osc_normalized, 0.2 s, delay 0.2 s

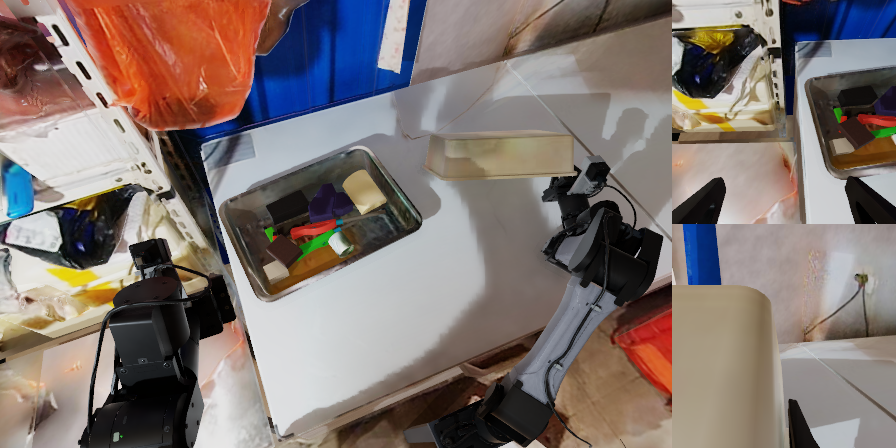R 416 -654 98, 94 -28 20, -29 -96 1, 9. L 331 185 271, 80 0 -59, -2 -100 -3, 89. Camera 68 47 796, 47 -18 -86, -36 -93 0

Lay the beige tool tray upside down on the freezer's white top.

[-0.041, 0.013, -0.056, 0.023, 0.047, 0.007, 0.63, 0.000, 0.002, 0.000, 0.000, 0.000, 0.000, -0.95]
